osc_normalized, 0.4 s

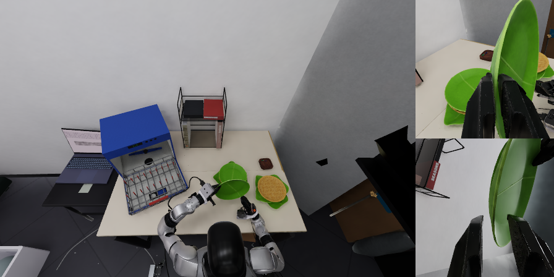R 282 -143 160, 60 56 58, -79 28 54, 23. L 303 -7 276, 57 -81 -14, -82 -56 -9, 6. Camera -46 71 1051, 65 -3 -76, -4 -100 1

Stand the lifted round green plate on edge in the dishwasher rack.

[0.213, -0.260, 0.073, 0.146, 0.308, -0.236, 0.41, 0.281, 0.367, 0.030, -0.049, -0.026, 0.431, 1.00]
